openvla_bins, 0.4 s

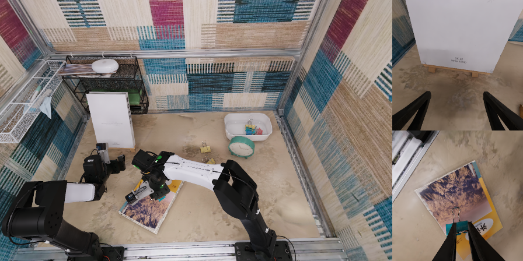R -175 254 811, -32 65 69, -60 -70 38, 19. L -387 127 944, -5 -39 92, 99 -11 1, 89. Camera 884, -2 -63 -77

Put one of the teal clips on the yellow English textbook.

128 128 129 128 128 128 0 128 128 128 128 128 128 255
